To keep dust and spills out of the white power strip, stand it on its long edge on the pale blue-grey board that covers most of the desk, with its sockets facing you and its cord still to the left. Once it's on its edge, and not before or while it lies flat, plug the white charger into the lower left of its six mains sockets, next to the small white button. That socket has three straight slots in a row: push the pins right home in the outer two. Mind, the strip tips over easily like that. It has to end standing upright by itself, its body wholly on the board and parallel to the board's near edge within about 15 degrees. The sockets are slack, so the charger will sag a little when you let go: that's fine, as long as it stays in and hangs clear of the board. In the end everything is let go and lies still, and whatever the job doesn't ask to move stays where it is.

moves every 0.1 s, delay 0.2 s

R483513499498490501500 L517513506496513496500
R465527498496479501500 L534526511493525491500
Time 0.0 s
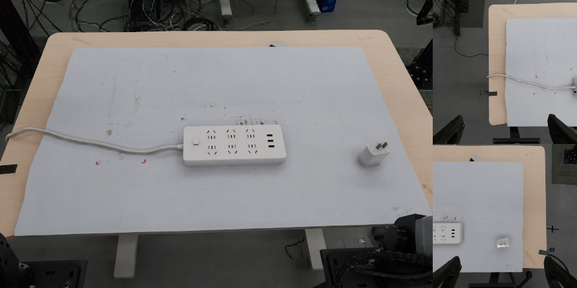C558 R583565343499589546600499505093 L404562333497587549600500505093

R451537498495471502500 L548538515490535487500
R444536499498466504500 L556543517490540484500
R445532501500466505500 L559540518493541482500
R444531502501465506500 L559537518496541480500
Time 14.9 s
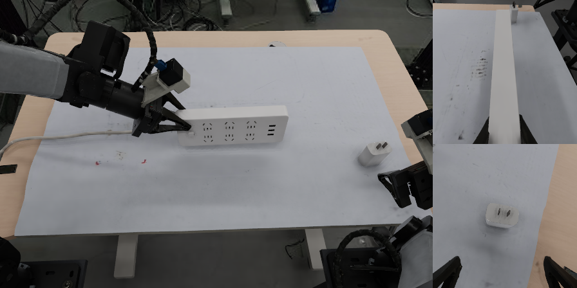C558 R587624316488576564593486534093 L487618337585552501504497400026

R499489513508503506500 L498508503501498502490
R497490509507500504500 L499506501
R495492506505498504500 L500504500
R494493505505498504500 L500503499
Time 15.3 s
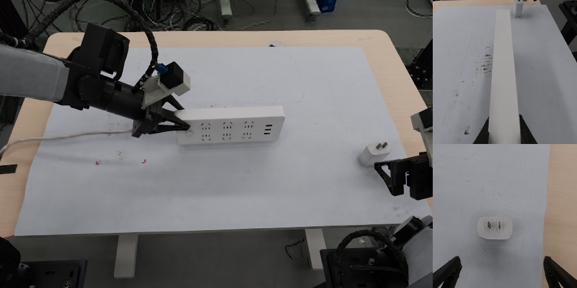C558 R588625320485571569597497524093 L486620338584554505506501400026

R495495503503498503500 L500502499
R496497502502499502500 L500503499
R498498501 L500502499
L500502499
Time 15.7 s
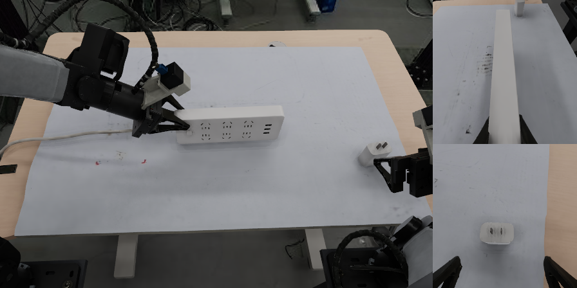C558 R587624322483568571597499525093 L486620338584554506506502400026

hold
hold
hold
R497509504500501499482 L500503499
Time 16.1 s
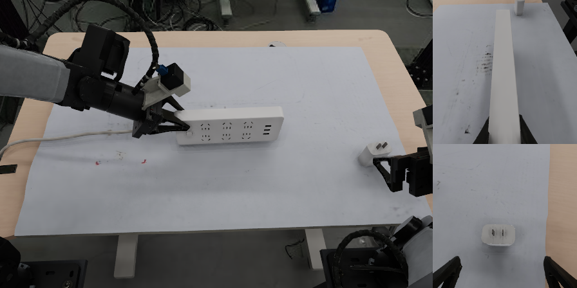C558 R586624322482567572597500525093 L486621338584555506506501400026

R495517508500503500482 L500505499
R495522510499504500490 L500507499
R502520509498507498500 L500506499
R509514511499508497500 L501504500
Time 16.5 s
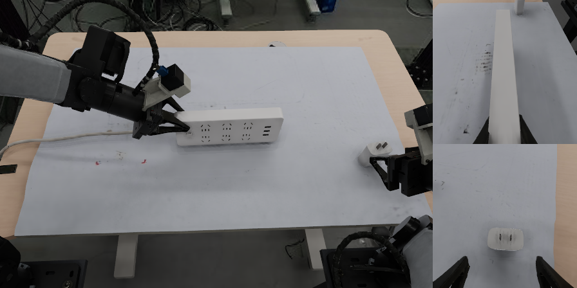C558 R583626323479566572596501528075 L486622338583555505506500400026

R511511511500508496500 L501503501
R511510510500507497500 L501502501
R510509509500505496500 L501503500
R509508509500505496500 L501502500
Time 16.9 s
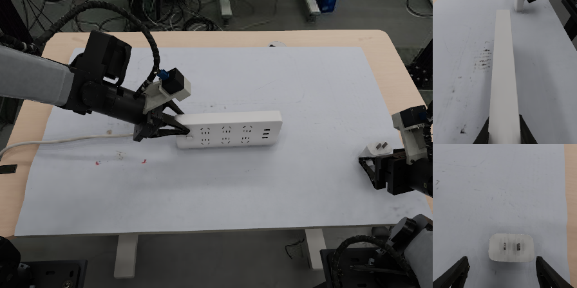C558 R581631326480567572597502525075 L486624338583555505506500400026

R508508509499504496500 L501503500
R508508508499504496500 L501502500
R509506506500504496500
R509505503500504496500
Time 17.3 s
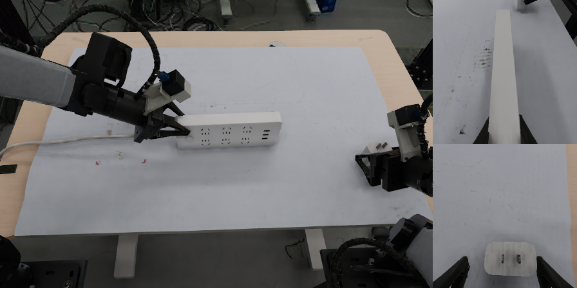C558 R581633328480567572597502525075 L486625338583555505506500400026

R509503501500504496500 L500501499500501500514
R508503500499503497500 L500501499500501500505
R507504500499503497500 L499502499
R507504500499503497500 L497506499498499503500
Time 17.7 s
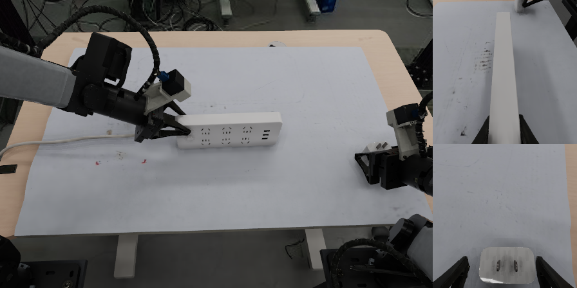C558 R581633329481567572597502524075 L487624338585553505506501400031

R506503500499503497500 L496507499498499504500
R504502499 L496507499498499504500
R502502499 L496507499498499504500
L497506500499499503500
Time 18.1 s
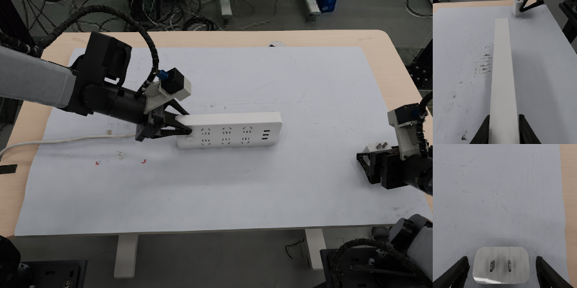C558 R583634329484567573598499522075 L487623338585552505504501400031

L498504501
L499503501
hold
hold
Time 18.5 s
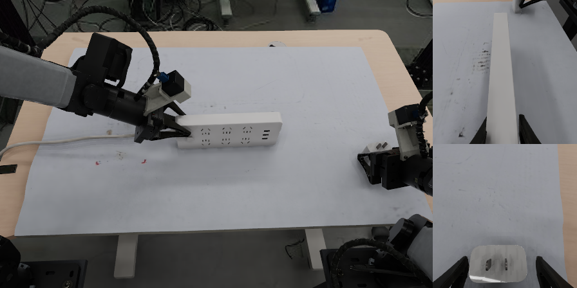C558 R584634329486568572598499520075 L486625338584554504505500400031

hold
hold
hold
R499501500500499501487
R498503500500498501487
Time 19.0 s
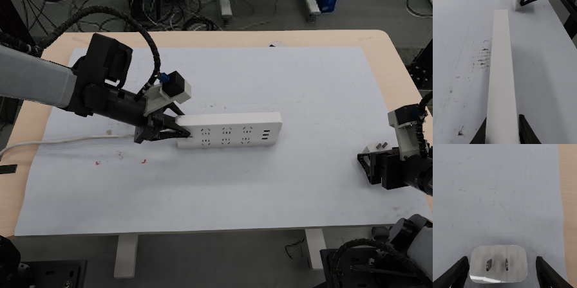C558 R583634329486568572598499521075 L486625338584555504505500400031

R498503500500498500468
R499501501501498500474
R499498501502498500487
R499499501502498500490
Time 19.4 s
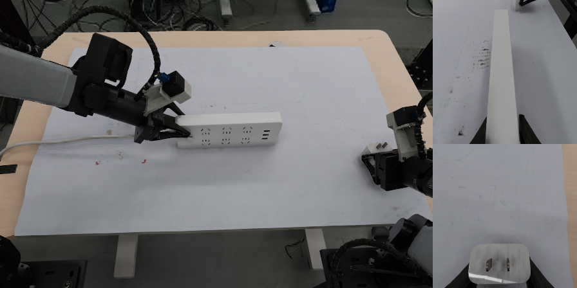C558 R583636329485569571598500521049 L486625338584555504505500400031

R499498501502498499490
R498498501502498500490
R499498501
hold
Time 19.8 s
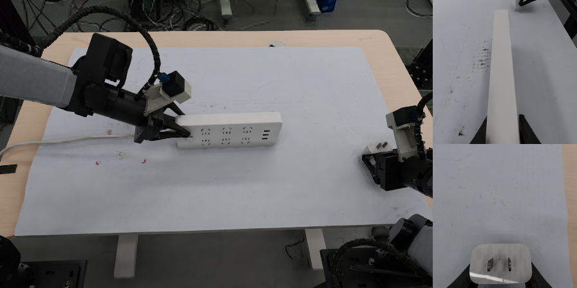C558 R583636329485568571598500521048 L486625338584555504505500400031

R499489501
R500478501
R491478499490502509490
R484478499480505518490
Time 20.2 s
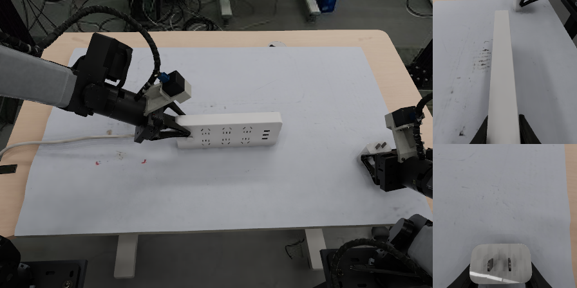C558 R582635329483568571597500523048 L486625338584555505505500400031

R476486495469509524490
R473497487461513527490
R473502482457517523490
R476501482455519518490
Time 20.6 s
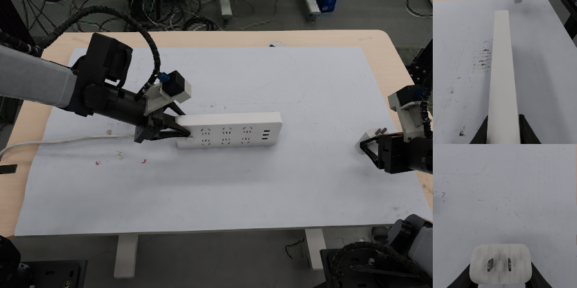C558 R577628331472574561596518522048 L486625338584555505505500400031

R477500483455519511490
R479501483454520507490
R479503482454520501490
R481504481454520497490
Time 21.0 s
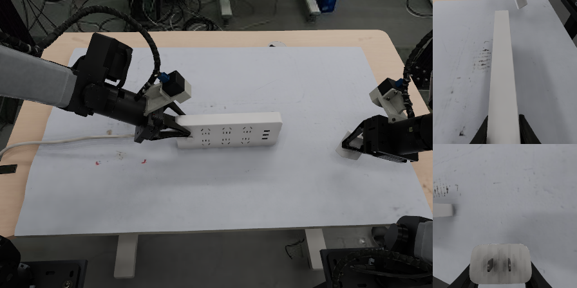C558 R567628328461587530591541500048 L486625338584555505505500400031

R482505481455520491490
R483505481456519486490
R483505481457518481490
R484505480458517477490
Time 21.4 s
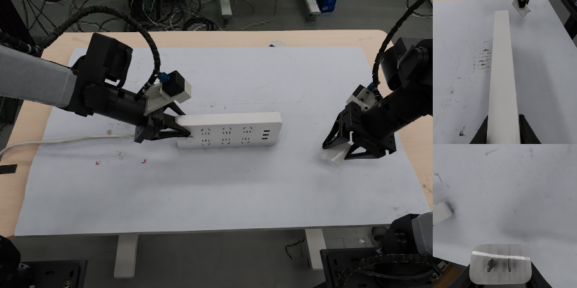C558 R558630327462593497589535472048 L486625338584555505505500400031

R494509481469513480490
R504511482480510485490
R510508483488507489490
R511507486492504491490
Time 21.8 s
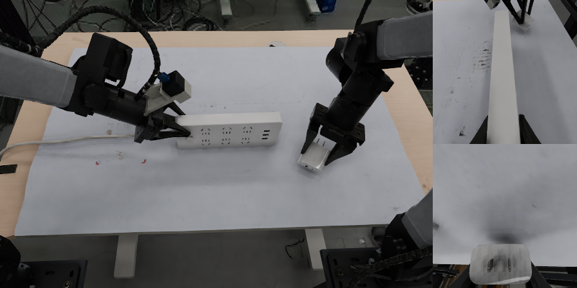C558 R550635325473591470588511455048 L486625338584555505505500400031

R511507486492502492490
R511507486493501492490
R511507486493501493490
R511506486493501493490
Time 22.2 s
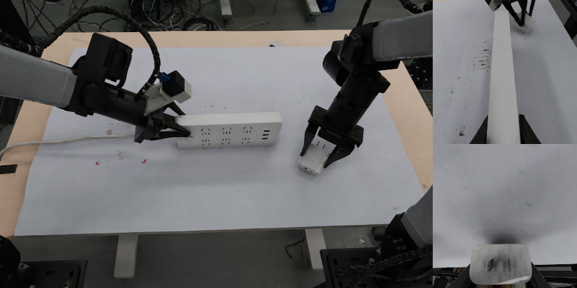C558 R550635325473591468587508451048 L486625338584555505505500400031

R511506486493500493490
R510506486493500493490
R510506486493500493490
R510506486493500493490
R506505492494500494490
R503504497496500496490
R503504497496500496514
R504504497496500496506
R504504496496500496500
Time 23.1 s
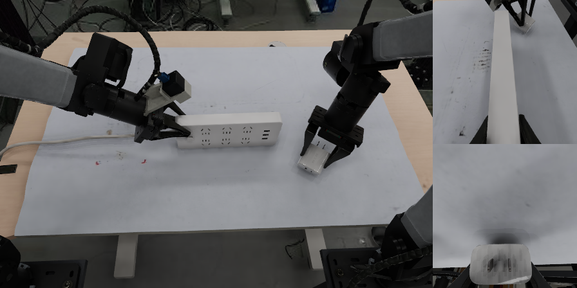C558 R550635325473591468586508450049 L486625338584555505505500400031

R504501495496500496500
R505499494496500496500
R505499493495500496500
R505499493495500496500
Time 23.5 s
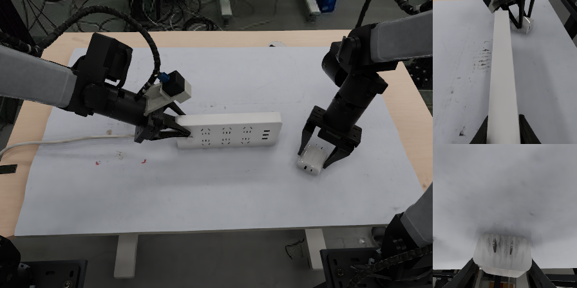C558 R550637326473591469586509450054 L486625338584555505505500400031

R504499494496500496525
R503498497498500497525
R502498498499500498513
hold
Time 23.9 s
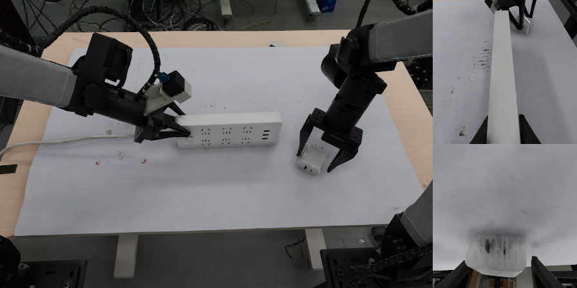C558 R550637324475591466586505450071 L486625338584555505505500400031

hold
hold
R497496498511500494500
R495493496520500488500
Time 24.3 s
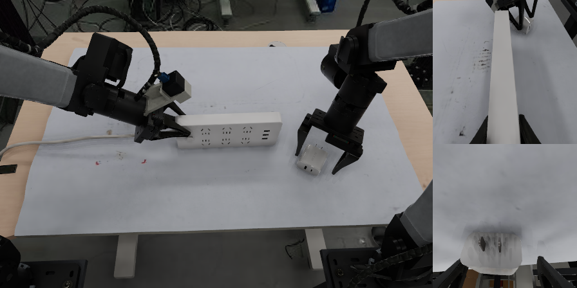C558 R551636324476591465586503450078 L486625338584555505505500400031

R495492496529500484500
R498492502534502482500
R503498509535505481500
R505501512535506481500
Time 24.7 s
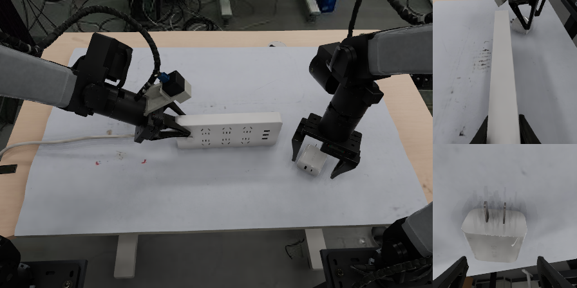C558 R548634320487597480589502454078 L486625338584555505505500400031

R506501516536507481500
R506498518538507481500
R506496519539507481516
R506495520541507482516
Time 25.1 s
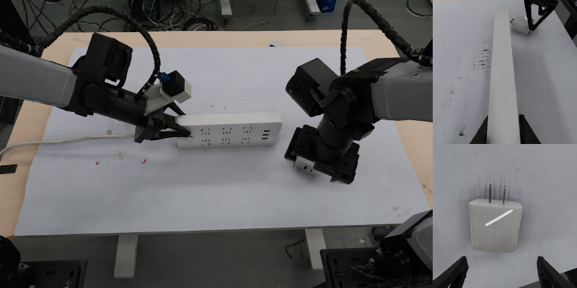C558 R548634318507599510590498456078 L486625338584555505505500400031

R507493520541508482508
R507492520542508483500
R507491519542507483500
R508491517542506483500
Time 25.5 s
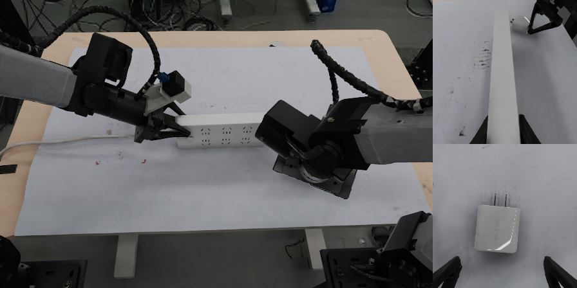C558 R548634319526587541590494456093 L486625338584555505505500400031

R508490515533506490500
R507489513524505496500
R506489511516504501500
R505492508511502501500
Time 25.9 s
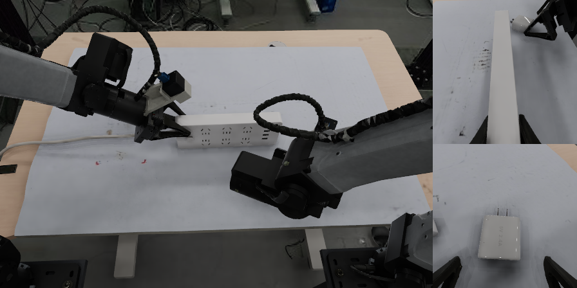C558 R548635321540566564588492453093 L486625338584555505505500400031

R505495506507502501500
R505497504506501500500
R504498503504501500500
R502498502
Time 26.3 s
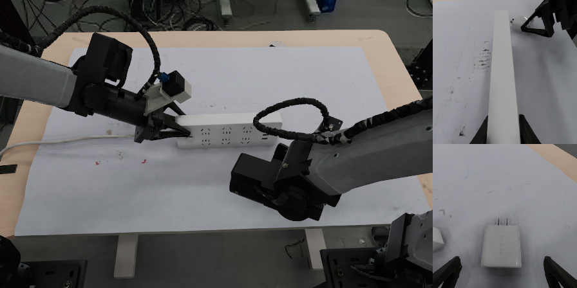C558 R549633323541560568587497450093 L486625338584555505505500400031

hold
hold
hold
hold
